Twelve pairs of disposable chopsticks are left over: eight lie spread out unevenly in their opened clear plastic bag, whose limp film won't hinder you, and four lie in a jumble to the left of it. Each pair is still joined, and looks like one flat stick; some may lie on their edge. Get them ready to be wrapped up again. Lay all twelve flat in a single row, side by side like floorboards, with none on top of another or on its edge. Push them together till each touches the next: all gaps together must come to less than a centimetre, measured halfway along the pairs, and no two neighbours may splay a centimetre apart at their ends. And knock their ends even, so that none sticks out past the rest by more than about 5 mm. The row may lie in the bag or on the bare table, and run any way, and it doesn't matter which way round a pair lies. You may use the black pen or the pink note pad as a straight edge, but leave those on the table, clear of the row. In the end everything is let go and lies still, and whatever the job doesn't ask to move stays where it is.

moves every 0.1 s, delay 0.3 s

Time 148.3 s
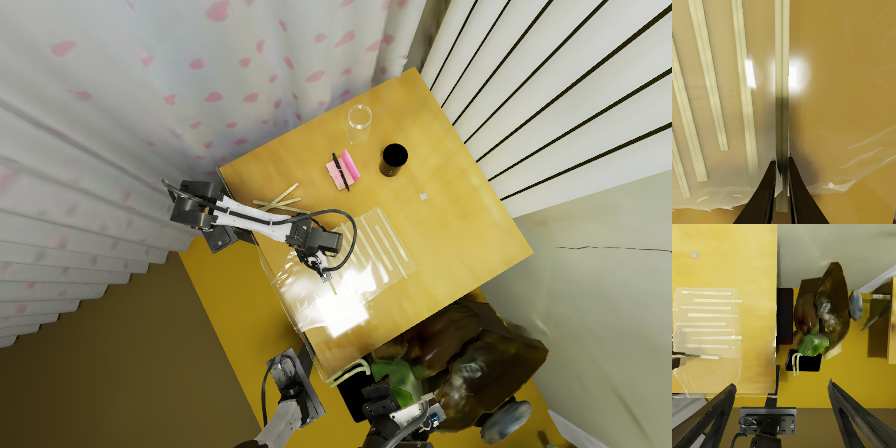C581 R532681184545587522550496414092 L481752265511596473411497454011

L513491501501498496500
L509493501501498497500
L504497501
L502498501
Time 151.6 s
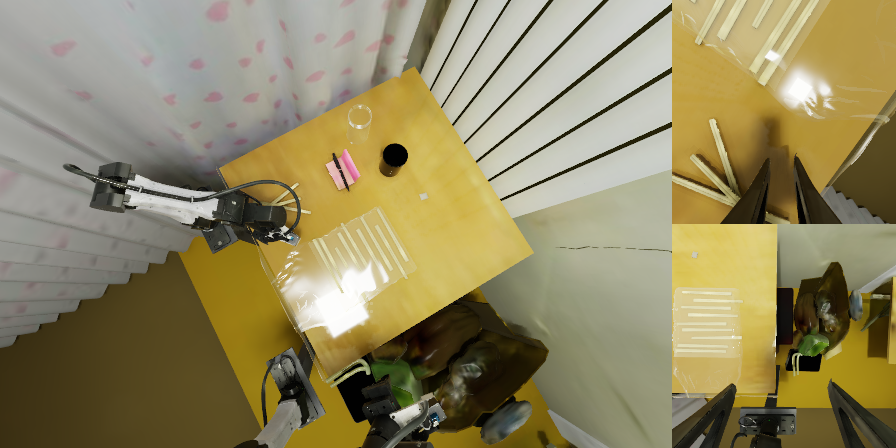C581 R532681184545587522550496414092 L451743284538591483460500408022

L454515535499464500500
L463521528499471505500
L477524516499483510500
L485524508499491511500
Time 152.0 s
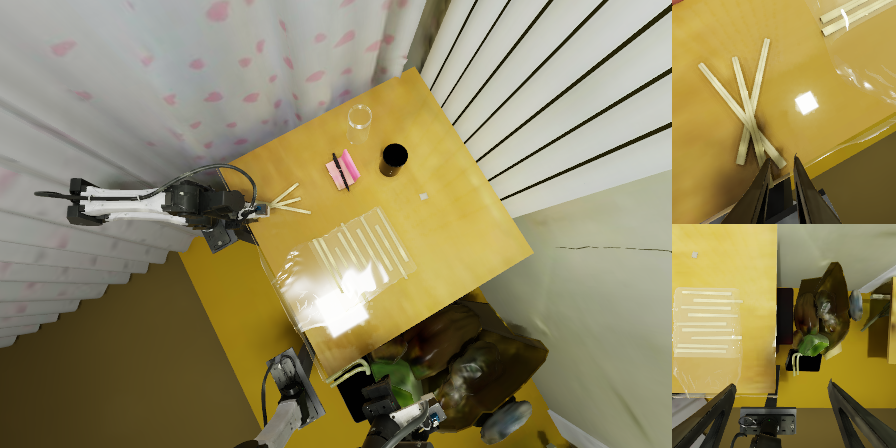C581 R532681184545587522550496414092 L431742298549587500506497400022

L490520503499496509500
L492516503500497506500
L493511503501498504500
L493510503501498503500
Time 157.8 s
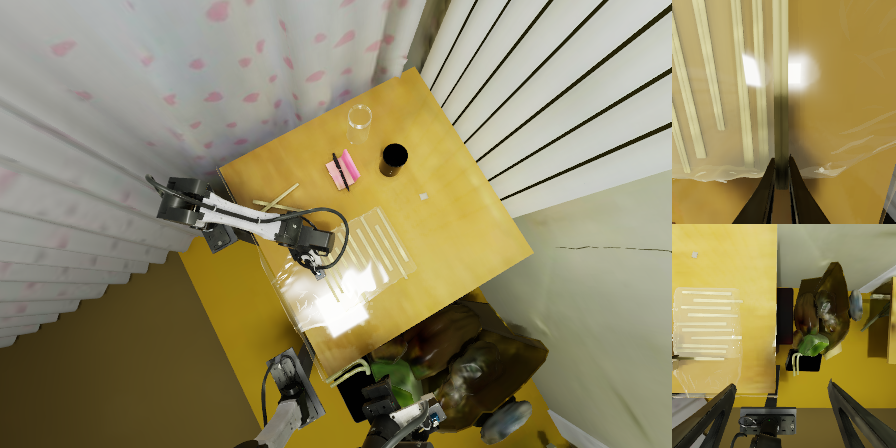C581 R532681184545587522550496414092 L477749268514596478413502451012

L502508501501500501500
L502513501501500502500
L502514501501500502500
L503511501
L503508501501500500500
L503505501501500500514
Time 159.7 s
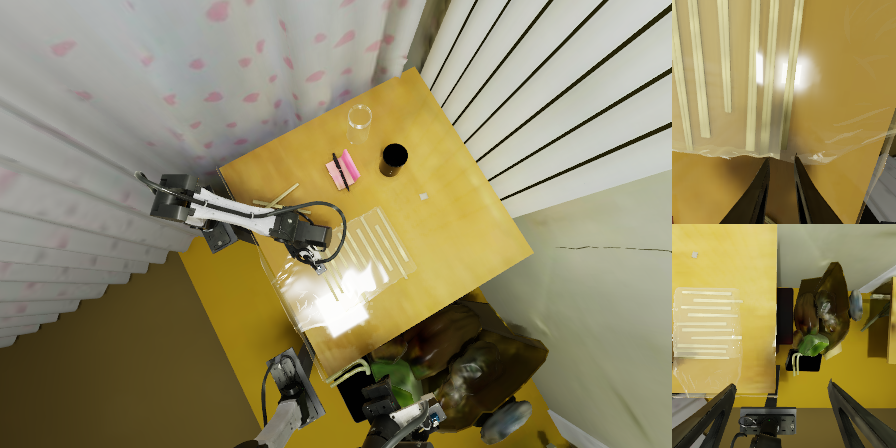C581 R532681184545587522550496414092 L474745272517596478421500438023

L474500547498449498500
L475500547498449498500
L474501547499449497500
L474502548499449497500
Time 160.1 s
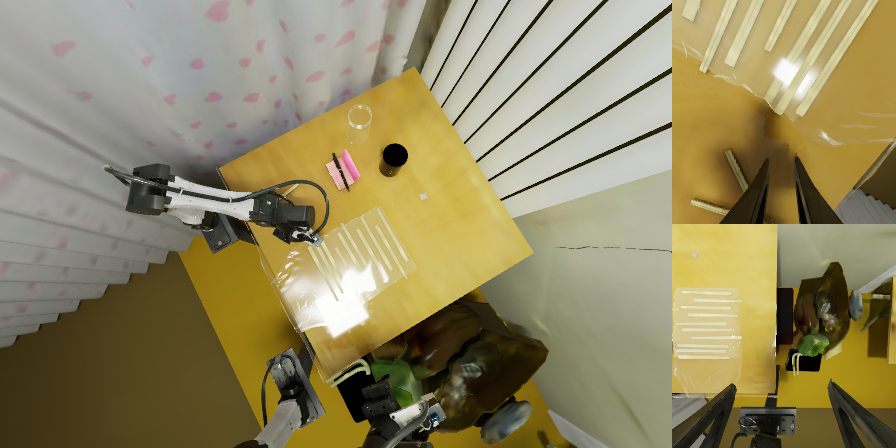C581 R532681184545587522550496414092 L467745285526595484457497410023

L473502548500450497500
L473502548500450497500
L474503545501453497500
L475503543502456497500
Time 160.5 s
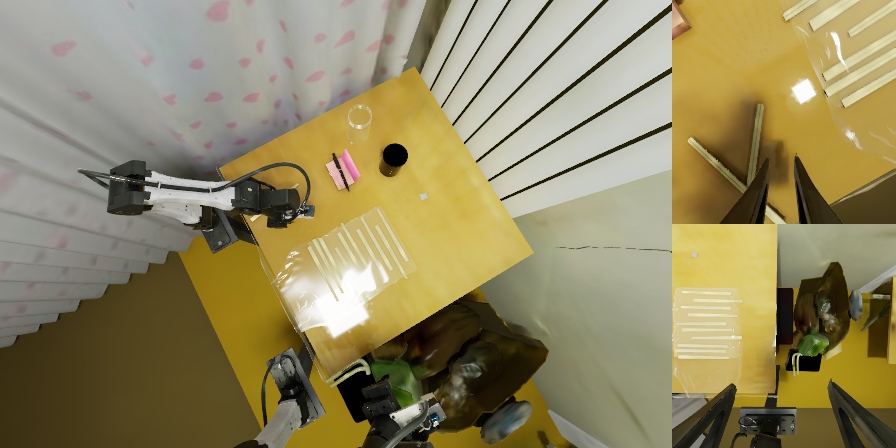C581 R532681184545587522550496414092 L460744298534594495503494400023

L478508536502462499500
L480512532503467500500
L484517522502478503500
L486520515502486505500
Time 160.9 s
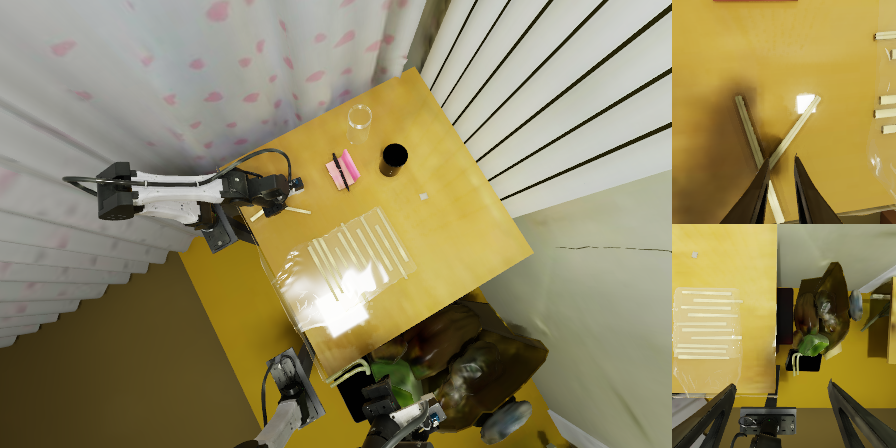C581 R532681184545587522550496414092 L454744310534593509545492411023

L489517509502491505500
L489512507502493504500
L490507507503494502500
L490506507503495502500
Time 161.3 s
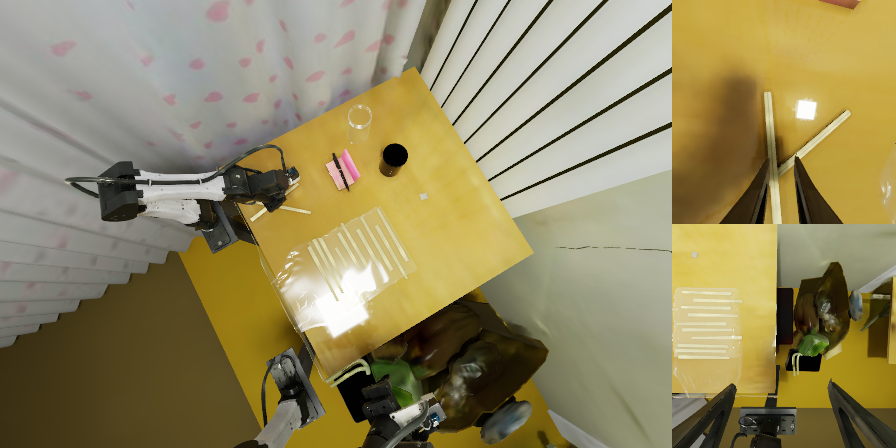C581 R532681184545587522550496414092 L452747315531594515561493421023

L490506507503496502500
L490506507503496502500
L493505506502497501500
L496502505502497500500
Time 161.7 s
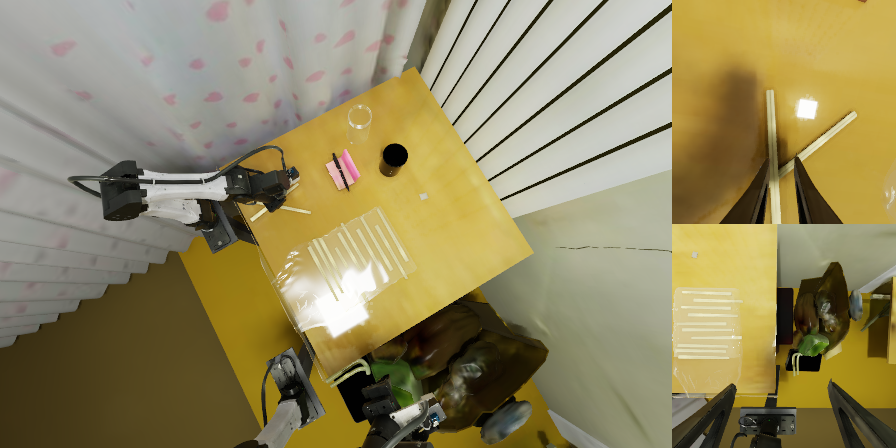C581 R532681184545587522550496414092 L452748315529594515562493422023

L498500503
hold
hold
L501498500
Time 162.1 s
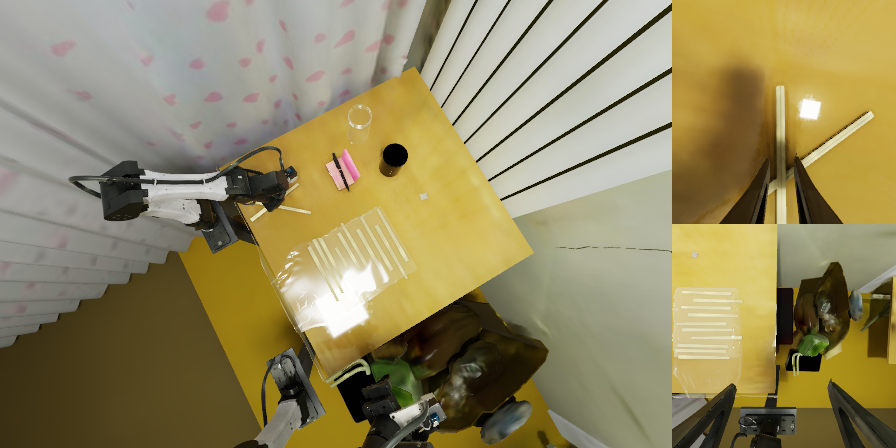C581 R532681184545587522550496414092 L450750316527595518565496424023

hold
hold
hold
hold
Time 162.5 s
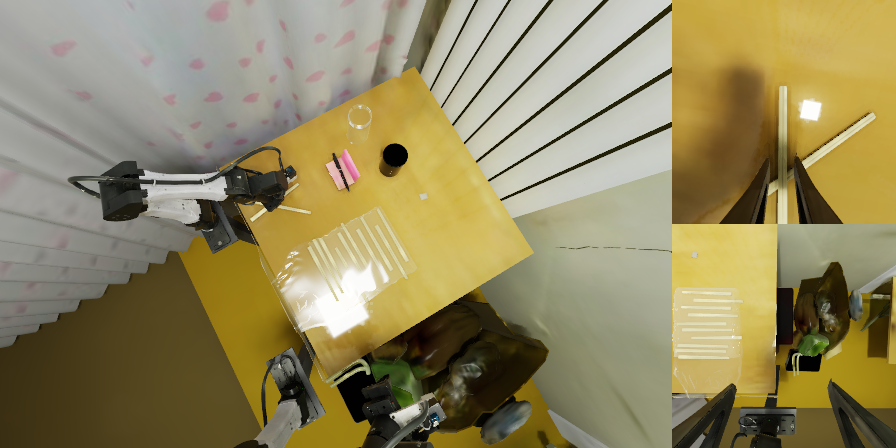C581 R532681184545587522550496414092 L449750317527594519565496424023

L503502501
L505503503501501500500
L503508502501501502500
L500513501500501505500
L498515500499501506500
L498515500499501506500
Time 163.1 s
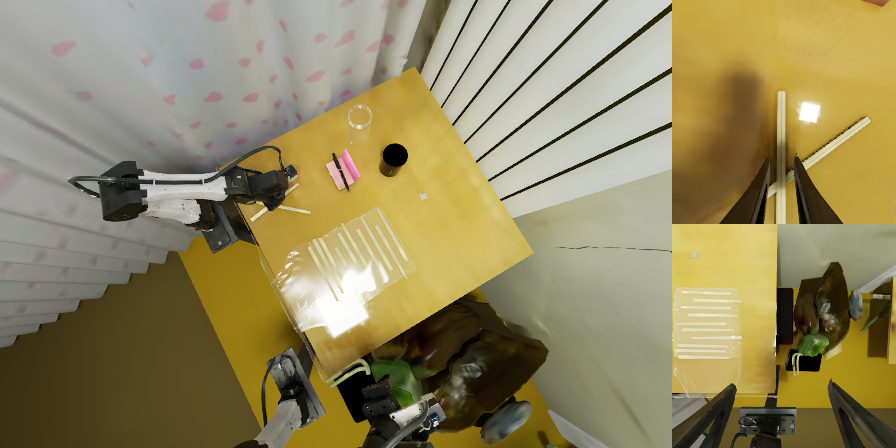C581 R532681184545587522550496414092 L451749317529594520565495424023

L499513500499501505500
L499512500499501505500
L499509500500501504500
L499506500500501503500
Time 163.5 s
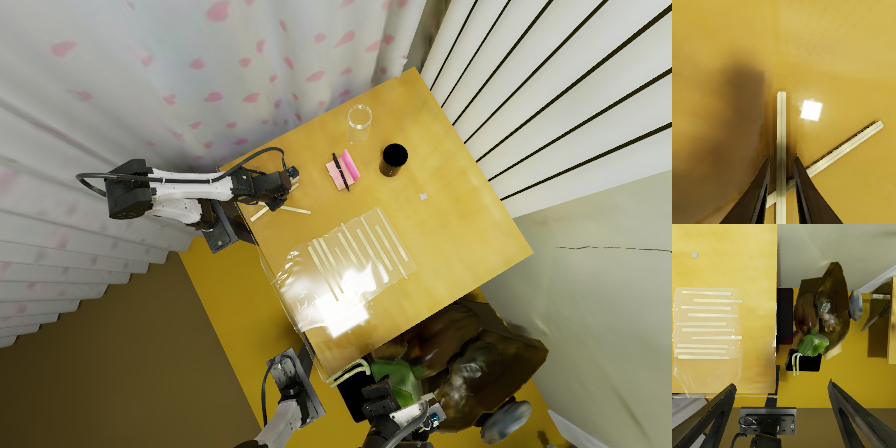C581 R532681184545587522550496414092 L451753317526595519566497425023

L500504500500501502495
L500504500500501502495
L500504500500502502490
L499504499500501502491
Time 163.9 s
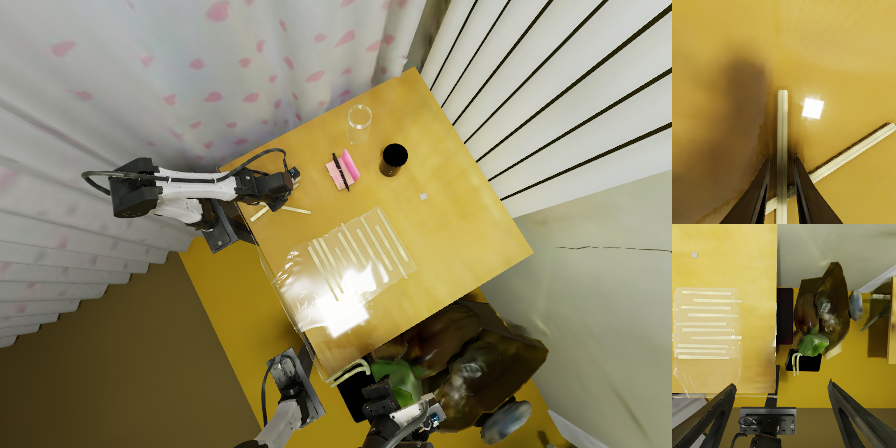C581 R532681184545587522550496414092 L451755317524595519566498425022

L500499500500501500493
L500493500501501499495
L501481499502502495495
L502468498502503492495
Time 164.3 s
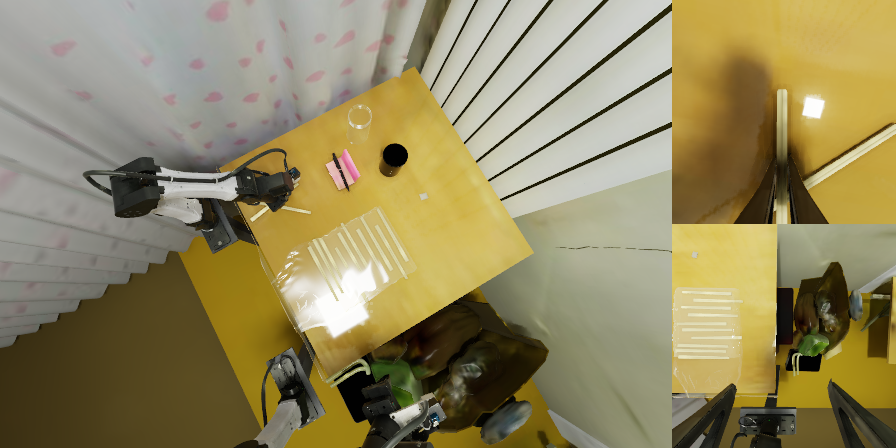C581 R532681184545587522550496414092 L451755317523596519566499425010

L513466480502515491495
L523472462502527493505
L532481445501538496500
L534485439501542497500
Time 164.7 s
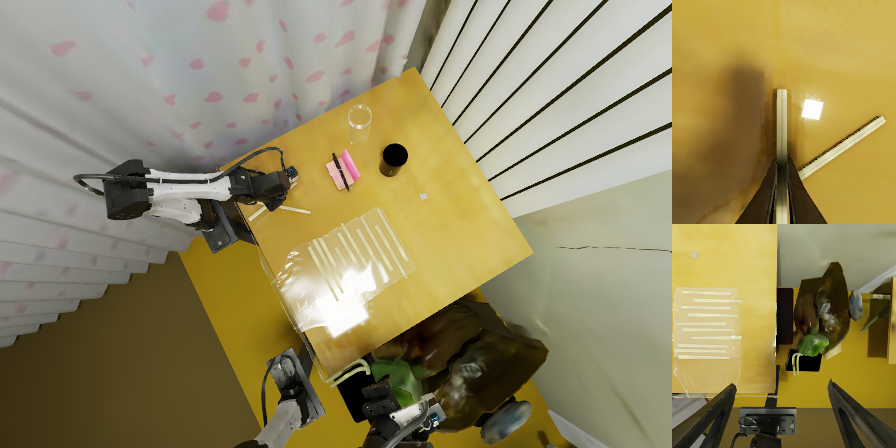C581 R532681184545587522550496414092 L450751317526594519564498423009

L534490435500544499500
L533493434500545500500
L535492433500546499500
L535491432499547498500
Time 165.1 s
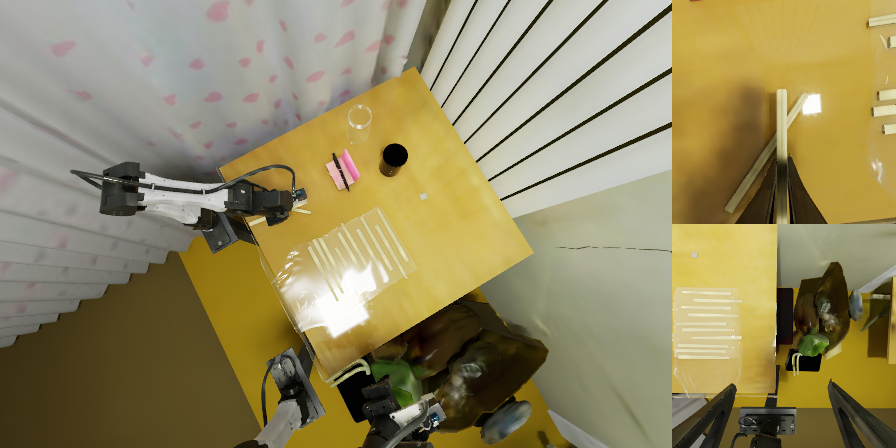C581 R532681184545587522550496414092 L457747301534593510532499405009

L535492430499547498500
L534492429499548498500
L532492429499548498500
L530492429499549498500
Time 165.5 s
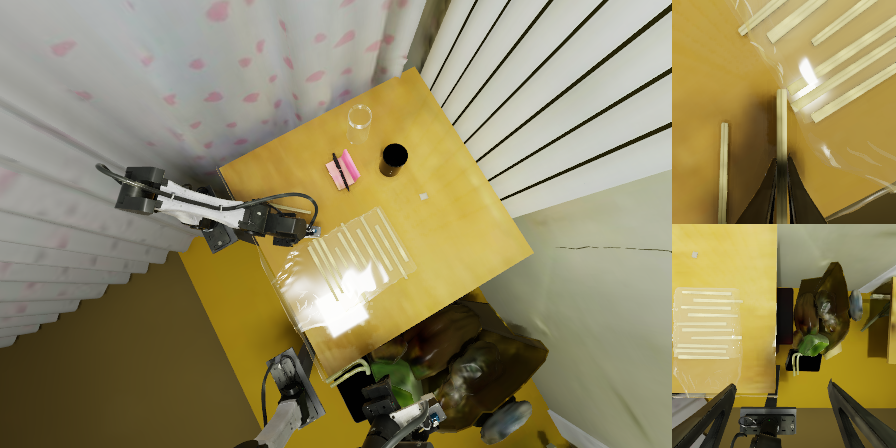C581 R532681184545587522550496414092 L467747281533594496487501401009

L526493434499546499500
L523494437499544499500
L519496446498537499500
L516498452498533499500
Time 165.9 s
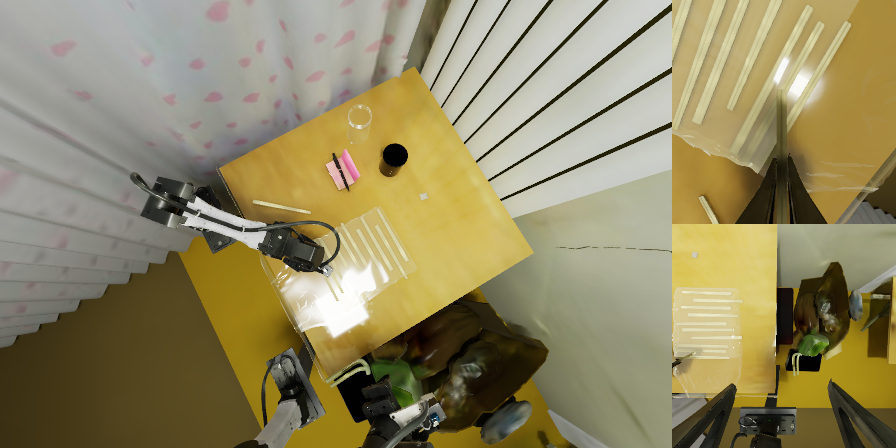C581 R532681184545587522550496414092 L477747261528595483443502418009

L509503467498523501500
L504508478498515502500
L500505485498509502500
L500500487497506501500
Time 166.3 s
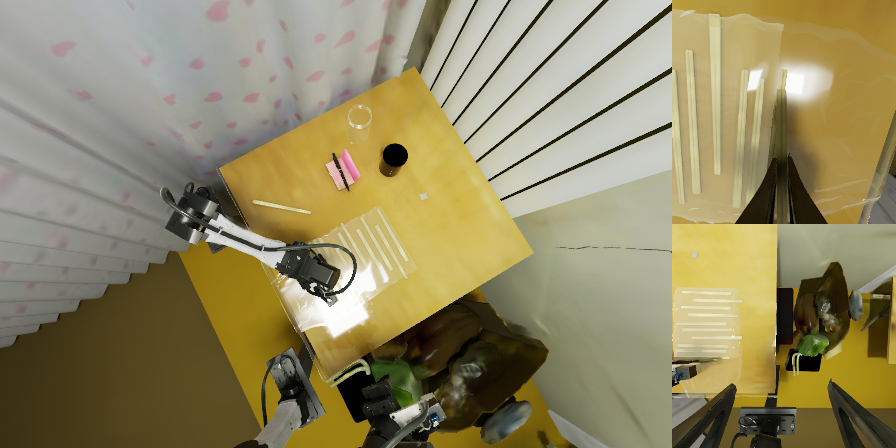C581 R532681184545587522550496414092 L484748247520595476418503442009

L500495487496504500500
L500494488496503500500
L501494488496503500500
L501494488496503500500
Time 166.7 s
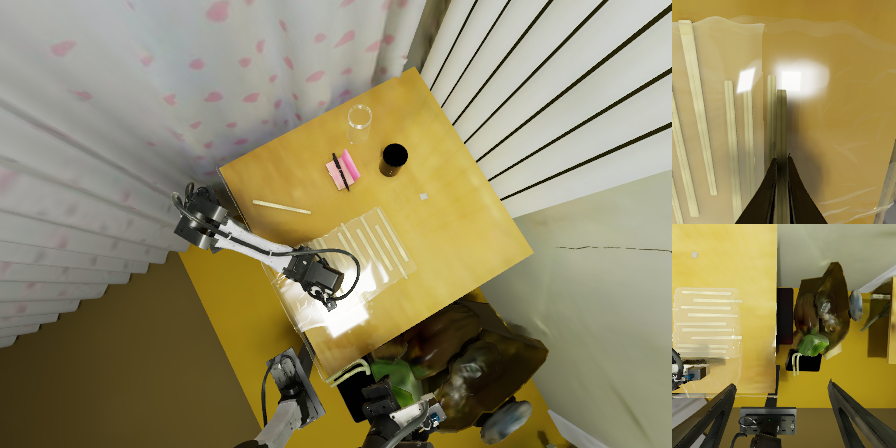C581 R532681184545587522550496414092 L484751245516596476414502448009

L500495489497503500500
L499498493
L498500497
hold
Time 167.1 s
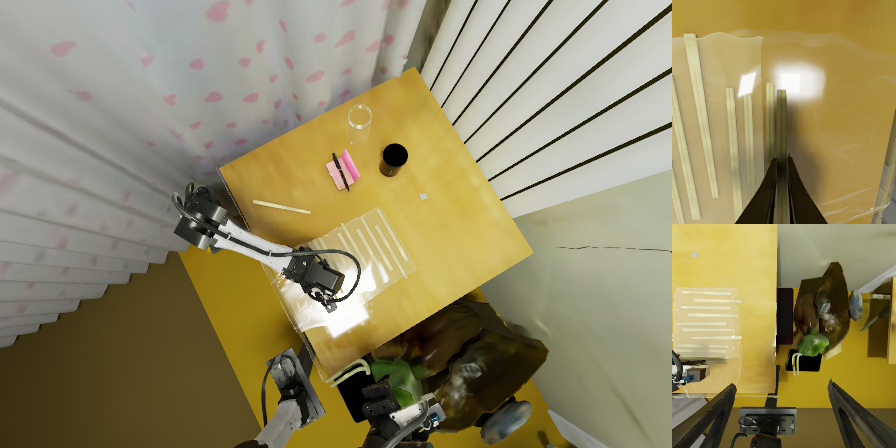C581 R532681184545587522550496414092 L485750243517595474414501450009

hold
hold
hold
L499504500500500501500
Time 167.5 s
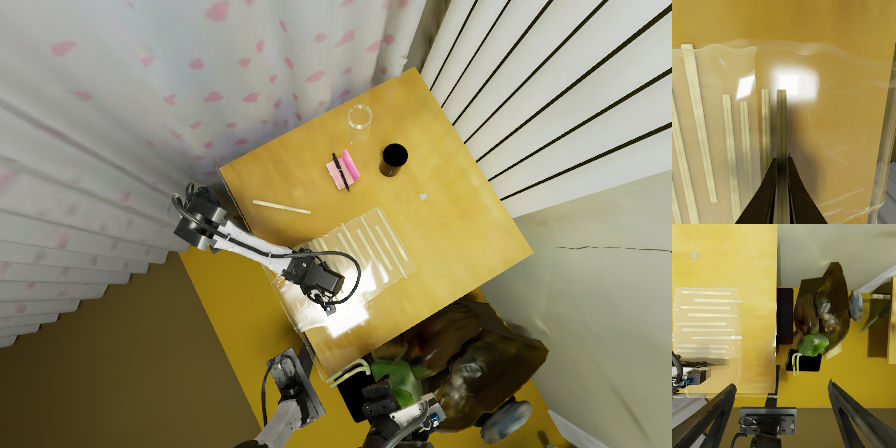C581 R532681184545587522550496414092 L484749242516595472413500451009

L498508499500499503500
L498513499500499504500
L498515500500499503500
L499512500500499502500
L500509500500499501500
L500507500500499501514
L500505500500499501511
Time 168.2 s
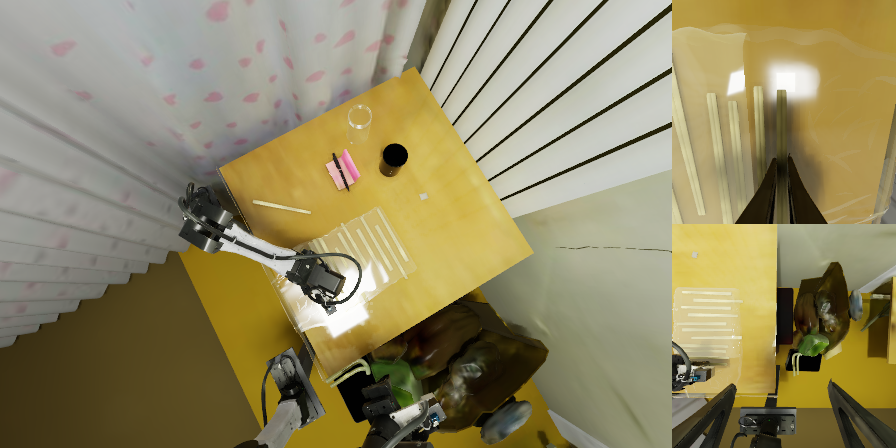C581 R532681184545587522550496414092 L483753242512596473413497451009

R502506510 L501500500500499500507
R503511520 L501496500
R506523538 L501489500499499498500
R508532549500503501500 L501482500498499497500
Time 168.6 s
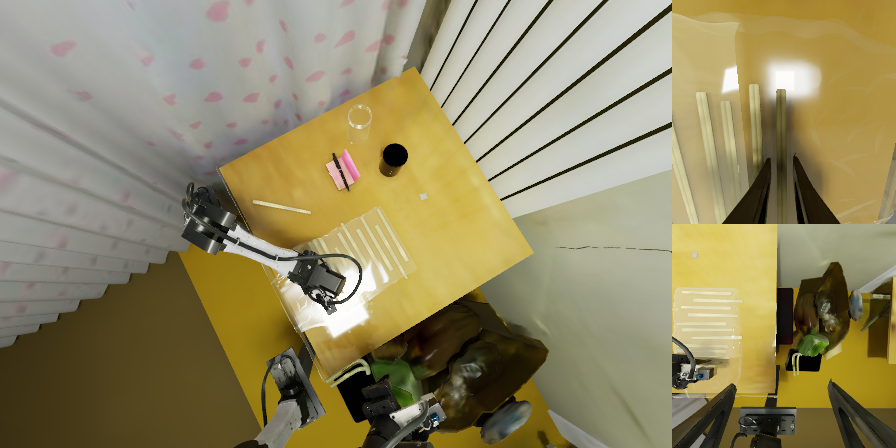C581 R532681185545586522550496414092 L483755242511596474413496451020

R510541557500505502495 L497472505498497496500
R511546559500507504495 L495461509498496496500
R511547560499507504495 L482463530498489494500
R511546561499507503500 L470473549498482493500
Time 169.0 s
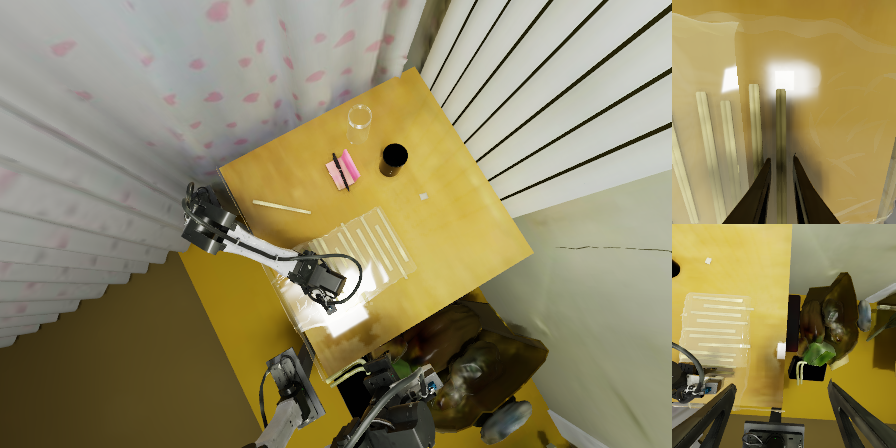C581 R534686199546584527555497416091 L483755242510596474413496451020

R512546561499507502500 L458488565500476494500
R512546561499507501500 L456495573501473495500
R512546561499507501495 L454499574502472496500
R512542563500506500495 L454499573502472496500
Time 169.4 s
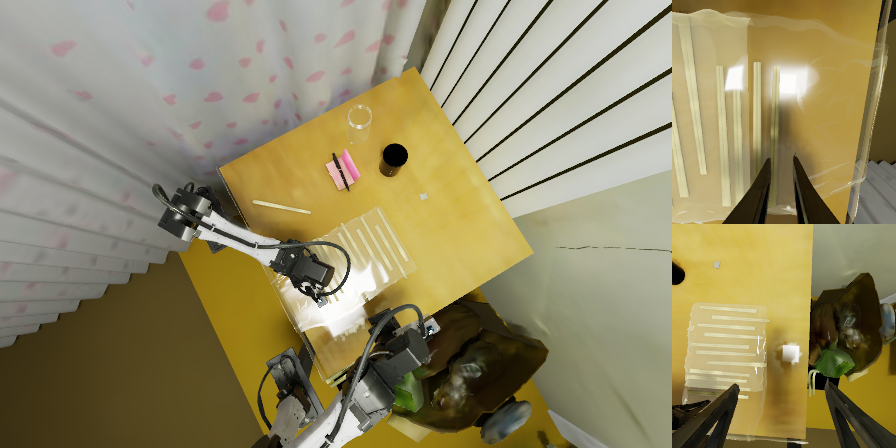C581 R538700222545585528554499416085 L476746250517595472417499445020

R515535566501506498495 L455500572503472495505
R516532568502505497500 L455501571503473495505
R516533569503505497500 L454503571503473495500
R515535568503504497500 L451505571504474496500
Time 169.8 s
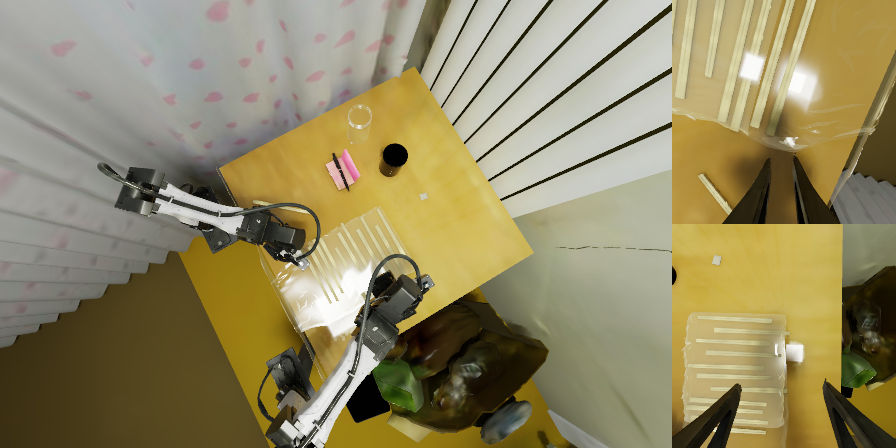C581 R542717244543587526552500415081 L460745273527594479434501424022

R513533564503504497500 L453506565504477497500
R512532559503503496500 L456507558504481498500
R510531544502503497500 L464512545502487501500
R508531531500503498500 L469516533500491503500
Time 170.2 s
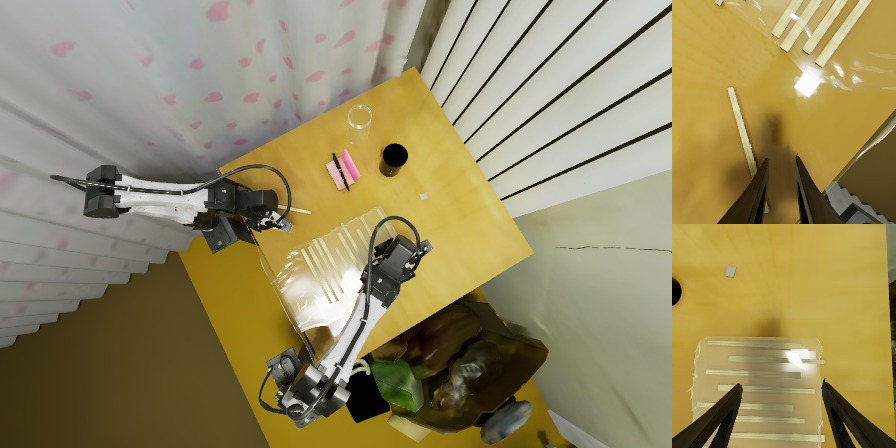C581 R546729267544586527551501414079 L446744296537592490462505408025

R506526517499503499500 L479521515498497506500
R504521510498502499500 L486523503496501507500
R502512506 L491519497496502506500
R501505506 L493513498498501503500
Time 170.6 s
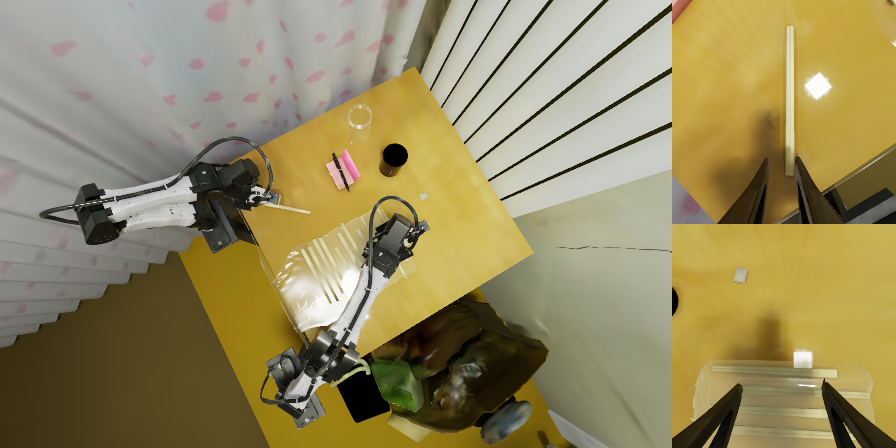C581 R549741280544585527550501413079 L436745313538593500481508402025

R501502505 L494508499
R501502505 L494507499
R500502505 L494507499
R500502505 L494507499
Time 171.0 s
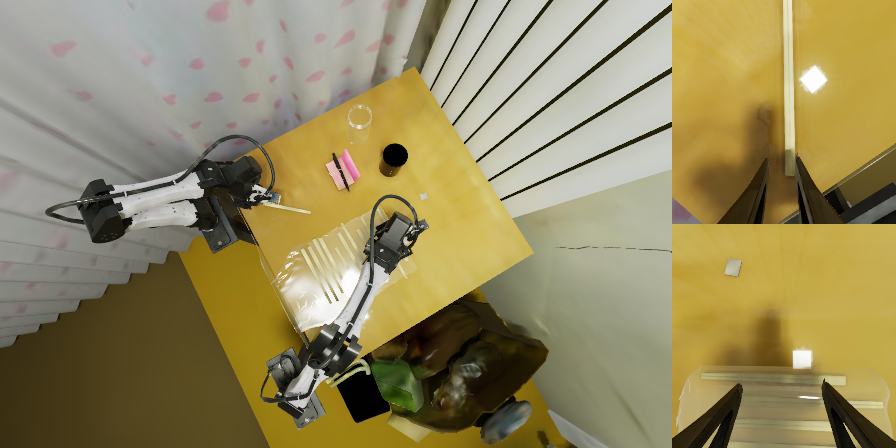C581 R549744281544586525549501413079 L435749313532595496478504402025

R500502504 L496504499
R500503502 L498502500
R501502501
hold
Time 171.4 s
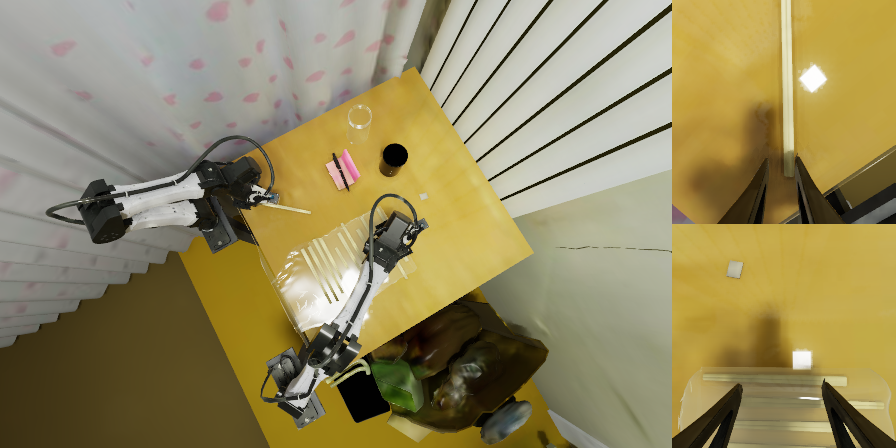C581 R549744281545586525549500413079 L433751313532595496479503402025

hold
hold
hold
R507506505499500502500 L500501497497499500500
